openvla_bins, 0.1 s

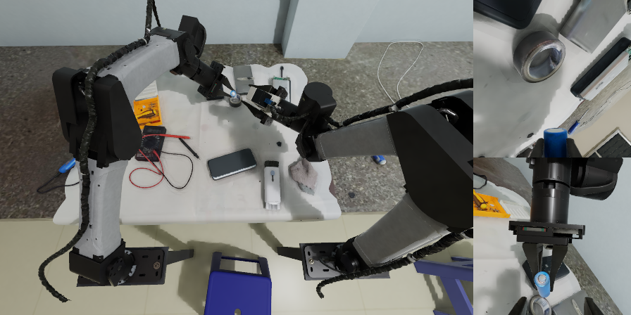R 35 -173 522, -80 -51 32, 45 -85 -26, 43. L -21 -213 613, 68 21 71, 52 -81 -26, 17. Camera 552, 0 -42 -91

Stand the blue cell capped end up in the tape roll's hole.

128 128 128 128 128 128 114 128 128 128 128 128 128 32
